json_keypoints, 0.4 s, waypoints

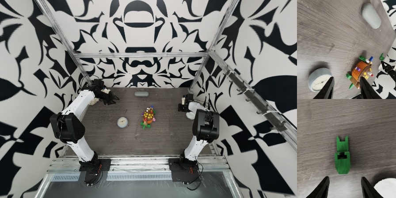R 431 -387 44, 43 -6 -90, -14 -99 0, 52. L 429 204 182, 29 -50 -82, 37 -73 58, 40. Camera -54 -57 801, 63 -1 -78, -1 -100 1
{"right": {"points": [379.5, -379.4, 151.8, 436.1, -351.1, 43.7, 425.7, -422.7, 43.7]}, "left": {"points": [394.8, 264.0, 280.0, 440.3, 181.9, 199.4, 417.8, 225.9, 164.6]}}

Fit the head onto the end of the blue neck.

{"right": {"points": [382.3, -381.8, 159.9, 444.6, -352.1, 55.3, 438.5, -423.9, 56.2]}, "left": {"points": [424.0, 240.9, 258.1, 464.6, 155.2, 178.4, 423.5, 187.5, 146.4]}}
